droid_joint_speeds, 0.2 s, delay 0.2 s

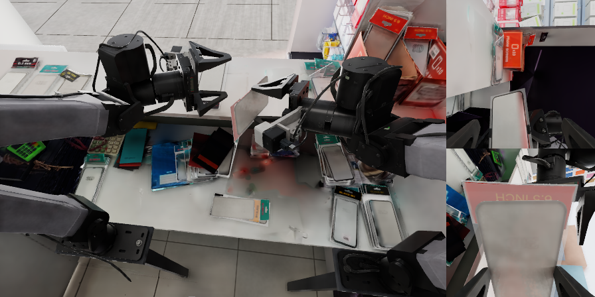R joints 34 72 35 22 -31 -87, 261 -19 457, 38 89 -24, 30 13 95, 70. L joints -23 77 35 34 41 -85, 311 61 481, 43 -90 -12, 4 -11 99, 91. Camera -71 0 804, 53 10 -84, 12 -99 -5

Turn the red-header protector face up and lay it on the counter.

[-0.16, 0.16, 0.08, 0.16, -0.25, -0.07, 0.30, -0.10, 0.04, 0.01, 0.06, -0.06, -0.03, 0.00]
